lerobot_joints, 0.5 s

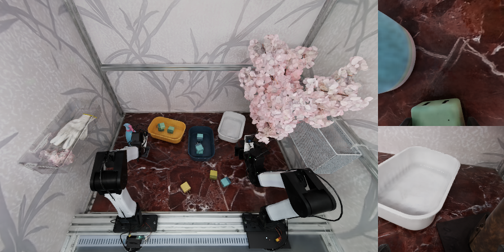R joints 12 86 19 50 17 -7, 378 -278 118, 95 -11 -28, -6 -98 20, 93. L joints 4 101 48 -3 -10 17, 398 355 28, 53 20 -82, -10 -95 -30, 45. Camera -113 56 879, 64 0 -77, 0 -100 0
{"right_j1.pos": 11.7, "right_j2.pos": 86.2, "right_j3.pos": 18.5, "right_j4.pos": 50.5, "right_j5.pos": 17.3, "right_j6.pos": -6.7, "right_grip.pos": 100, "left_j1.pos": 3.6, "left_j2.pos": 101.2, "left_j3.pos": 48.4, "left_j4.pos": -3.3, "left_j5.pos": -9.7, "left_j6.pos": 16.6, "left_grip.pos": 49}

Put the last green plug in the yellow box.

{"right_j1.pos": 11.7, "right_j2.pos": 86.2, "right_j3.pos": 18.5, "right_j4.pos": 50.5, "right_j5.pos": 17.3, "right_j6.pos": -6.7, "right_grip.pos": 100, "left_j1.pos": 0.8, "left_j2.pos": 94.4, "left_j3.pos": 50.7, "left_j4.pos": -14.5, "left_j5.pos": -11.0, "left_j6.pos": 14.5, "left_grip.pos": 30}
